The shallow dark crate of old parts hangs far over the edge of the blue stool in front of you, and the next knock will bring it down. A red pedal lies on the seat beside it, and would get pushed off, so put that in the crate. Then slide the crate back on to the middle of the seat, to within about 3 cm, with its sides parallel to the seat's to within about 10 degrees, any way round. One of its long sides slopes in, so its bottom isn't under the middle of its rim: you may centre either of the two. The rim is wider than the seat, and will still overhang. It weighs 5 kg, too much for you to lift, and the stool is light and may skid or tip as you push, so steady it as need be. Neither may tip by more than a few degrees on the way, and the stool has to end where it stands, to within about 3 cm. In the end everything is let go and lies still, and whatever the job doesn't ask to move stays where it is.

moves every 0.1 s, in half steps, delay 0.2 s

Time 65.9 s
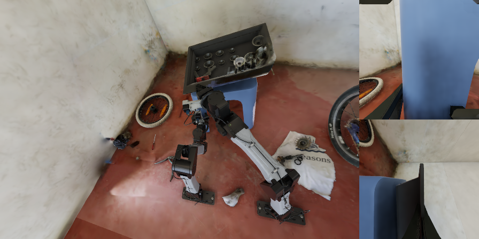C554 R478626368460496592501400496005 L471690382509477597600502492059

R478492519510494503500
R478492519510492503500
R476492519510492503505
R476492519510492503500
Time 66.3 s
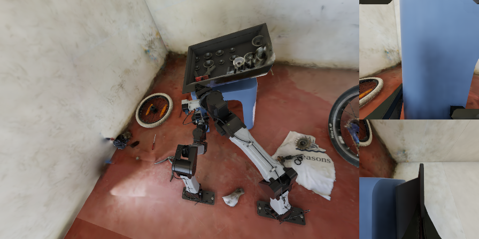C554 R478626369461494592502400495005 L471690382509477597600502492059

R474492519510490503500
R476492519511490505500
R476492519511490505500
R474492517509488505500
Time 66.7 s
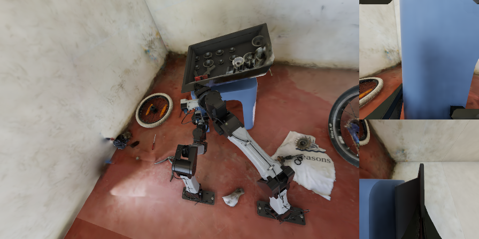C554 R476625371462493592502400493006 L471690382509477597600502492059

R474492517509488505500
R472492515509486505500
R472492515509486505500
R470494516511484505500
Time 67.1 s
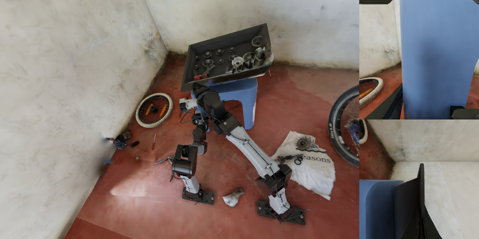C554 R475625372462492592502400492006 L471690382509477597600502492059

R467492514511484507505
R467494514511484507500
R467494514509484507500
R467494514509482507500
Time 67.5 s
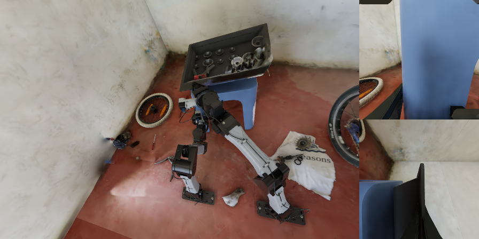C554 R474625373463490592501401490007 L471690382509477597600502492059

R467494514509482507500
R465494514507482507500
R465494514507482509500
R465494512509480509505
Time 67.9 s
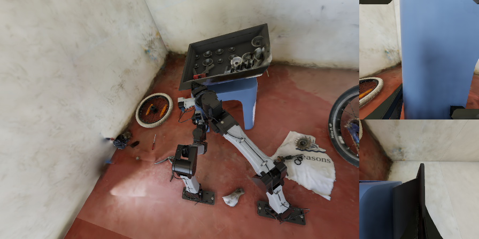C554 R473625375464488592501401488007 L471690382509477597600502492059

R465494512509480509500
R465494512507480509500
R465494512507478509500
R465494510507478509500
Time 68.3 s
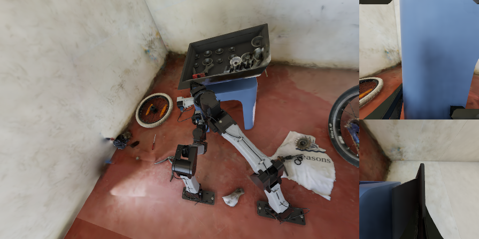C554 R472625376464487592501401486008 L471690382509477597600502492059

R465494510507478509500
R465494510507478511500
R465494510507478511500
R465494510507476511500
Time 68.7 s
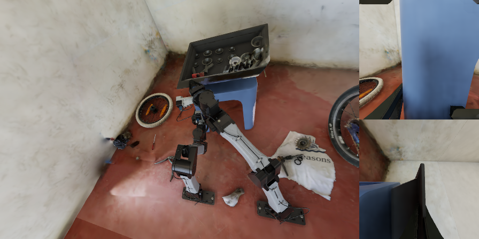C554 R471625377464486592501401485009 L471690382508477597600502492059

R465494510507476511505
R463496510507476511500
R463494510508476513500
R465496508507476511500
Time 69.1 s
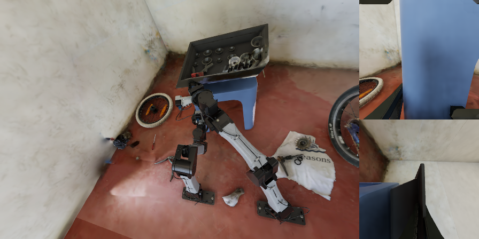C554 R470625379465484592501401483010 L471690382508477597600502492059

R465496508505474511500
R465496508505474511505
R465496508506474513500
R466496506505474511500
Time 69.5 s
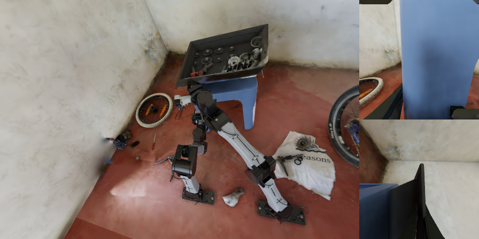C554 R469625380465482592501402482011 L471690382508477597600502492059

R468496504505474511500
R470496501505474511500
R470498501503474512500
R470498499503474512500
